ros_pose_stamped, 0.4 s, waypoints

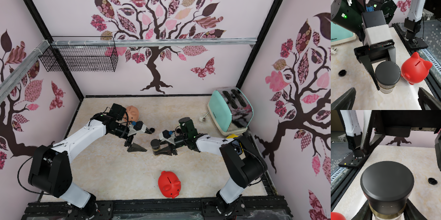R 235 -2 159, -19 95 -24, 98 19 0, 43. L 243 42 217, -19 -89 -42, -98 21 -1, 91. Camera -141 -33 889, 65 -2 -76, -2 -100 0
right_pose: {position: {x: 0.2346, y: -0.0016, z: 0.1590}, orientation: {x: -0.499, y: -0.609, z: -0.393, w: 0.475}}
right_gripper: {position: 0.0431}
left_pose: {position: {x: 0.2432, y: 0.0423, z: 0.2171}, orientation: {x: 0.525, y: -0.659, z: 0.342, w: 0.415}}
left_gripper: {position: 0.0910}

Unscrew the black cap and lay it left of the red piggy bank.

right_pose: {position: {x: 0.2272, y: -0.0017, z: 0.1666}, orientation: {x: -0.486, y: -0.610, z: -0.387, w: 0.492}}
right_gripper: {position: 0.0000}
left_pose: {position: {x: 0.2376, y: 0.0406, z: 0.2240}, orientation: {x: 0.520, y: -0.652, z: 0.338, w: 0.436}}
left_gripper: {position: 0.0900}
